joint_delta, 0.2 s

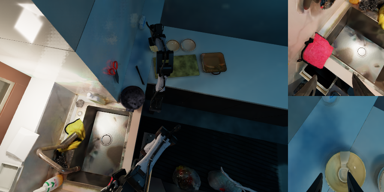R joints -76 103 75 -28 -7 -13, 137 -635 111, 27 -51 -82, -87 -50 2, 38. L joints 61 58 73 -73 15 21, 147 380 259, 47 33 -82, 59 -81 1, 57. Camera 55 106 1088, 6 -26 -96, -98 -21 0

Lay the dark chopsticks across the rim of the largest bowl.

R552426453463546555499 L500500500500500500501
